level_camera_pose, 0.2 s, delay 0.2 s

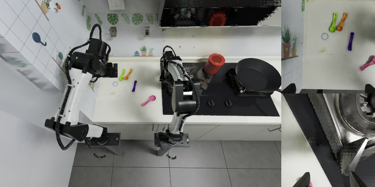R 165 794 516, 11 98 14, 91 -4 -41, 56. L -190 583 445, 2 88 48, 100 -2 0, 94. Camera 887, -2 88 48, 100 2 0
R541698379511598514591496459056 L452646361502588548600498500094

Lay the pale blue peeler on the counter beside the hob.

R550696387503599514597500477056
